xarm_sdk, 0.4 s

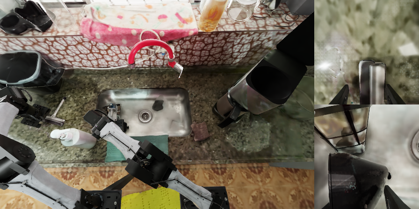R 356 197 -31, 34 6 -94, 0 -100 -7, 59. L 380 574 20, 4 29 -96, 96 -27 -4, 57. Camera 172 -26 679, 39 -2 -92, -3 -100 1
right.set_servo_cartesian([355.7, 197.2, -31.5, -175.9, -19.8, -1.5])
right.set_gripper_position(529)
left.set_servo_cartesian([380.0, 574.1, 19.7, -177.8, -16.8, 73.9])
left.set_gripper_position(515)

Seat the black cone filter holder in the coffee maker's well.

right.set_servo_cartesian([361.9, 169.7, 0.6, -178.3, -22.4, -0.8])
right.set_gripper_position(434)
left.set_servo_cartesian([383.0, 565.3, 86.7, -179.4, -18.7, 74.0])
left.set_gripper_position(517)
